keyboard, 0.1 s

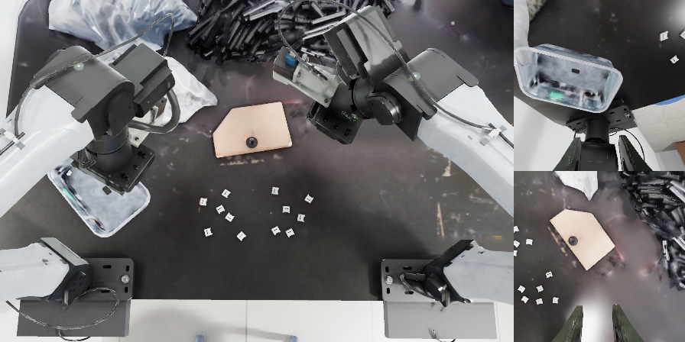R 93 699 253, -36 91 20, 45 -2 89, 29. L -208 700 147, -17 97 -18, 86 6 -50, 36. Camera 865, 0 98 22, 100 0 0

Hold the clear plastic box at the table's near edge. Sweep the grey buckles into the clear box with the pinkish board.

R> a11 f9 s1 q3 x1 L> d5 f6 s6 k1 e1 j1 x1
